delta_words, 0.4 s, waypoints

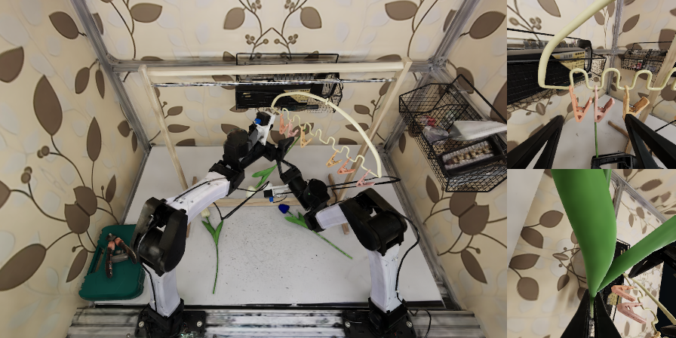R 88 685 597, -52 -23 82, -23 -89 -39, 4. L 79 558 605, 74 1 68, 68 -5 -73, 89. Camera 892, -1 77 64, 100 1 0

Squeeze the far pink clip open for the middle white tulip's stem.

R right 6 up 16 tipaway 3 cw 1 tipleft 1 close 4 L right 0 tipaway 0 open 1
